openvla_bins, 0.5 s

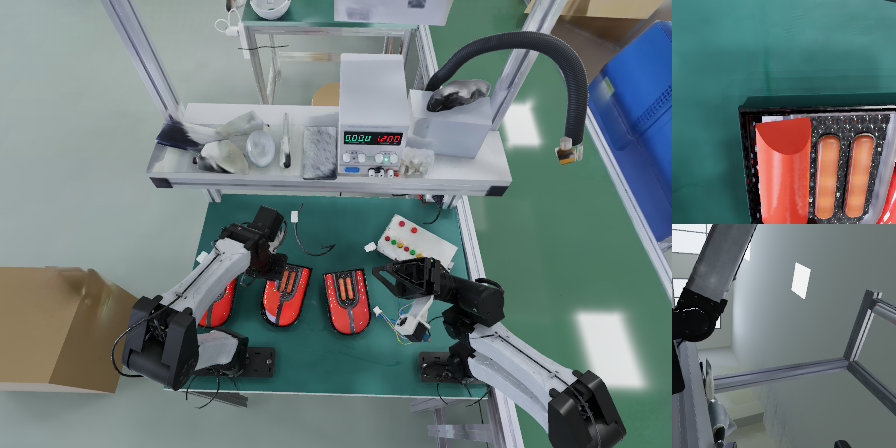R 91 87 673, -90 -28 -33, 41 -30 -86, 44. L -168 128 941, 6 39 92, 98 16 -13, 19. Camera 971, 1 -50 -86

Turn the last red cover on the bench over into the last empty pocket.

128 128 129 128 129 128 121 128 128 128 128 128 128 36
